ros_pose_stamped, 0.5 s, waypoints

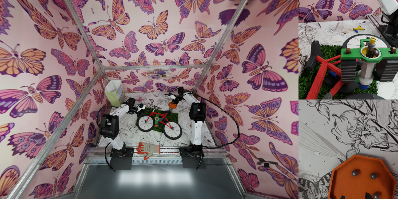R 506 -221 77, 26 35 -90, 84 -54 3, 19. L 285 79 199, -14 -96 -25, -99 15 0, 41. Camera -116 49 883, 64 1 -77, 0 -100 -2
right_pose: {position: {x: 0.5063, y: -0.2205, z: 0.0767}, orientation: {x: -0.855, y: -0.469, z: -0.202, w: 0.094}}
right_gripper: {position: 0.0191}
left_pose: {position: {x: 0.2853, y: 0.0790, z: 0.1991}, orientation: {x: 0.515, y: -0.598, z: 0.401, w: 0.465}}
left_gripper: {position: 0.0406}

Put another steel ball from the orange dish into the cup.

right_pose: {position: {x: 0.5025, y: -0.2251, z: 0.0659}, orientation: {x: -0.860, y: -0.467, z: -0.179, w: 0.101}}
right_gripper: {position: 0.0200}
left_pose: {position: {x: 0.2855, y: 0.0790, z: 0.1989}, orientation: {x: 0.515, y: -0.597, z: 0.401, w: 0.466}}
left_gripper: {position: 0.0399}
